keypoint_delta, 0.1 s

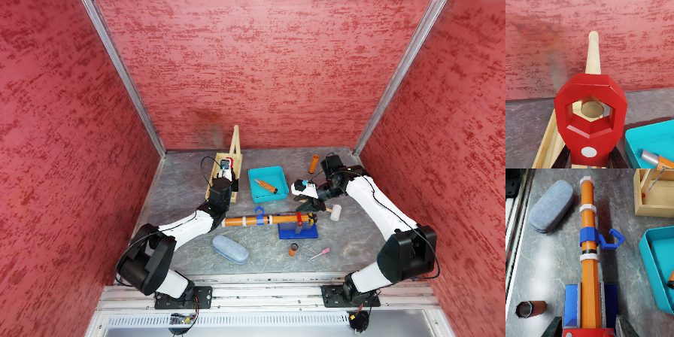R 170 682 391, -72 70 -2, -3 0 100, 42. L -105 667 543, 4 15 99, 100 4 -5, 26. Camera 888, 0 77 64, 100 0 0

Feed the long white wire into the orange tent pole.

R500500500500500495500500504 L481428482462510500514518495
